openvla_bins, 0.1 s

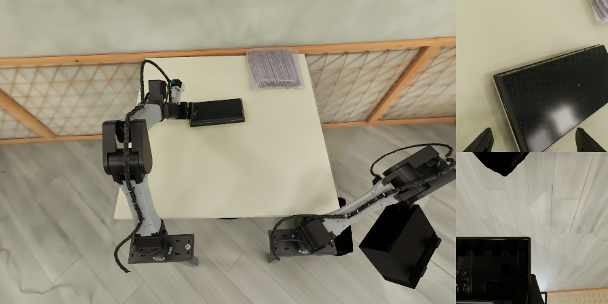R 662 211 937, 19 74 65, 74 -54 40, 2. L -156 -167 988, 47 -15 87, 88 7 -47, 78. Camera 859, -2 -46 -89

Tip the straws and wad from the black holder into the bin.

128 128 128 128 128 128 0 128 128 128 128 128 128 213
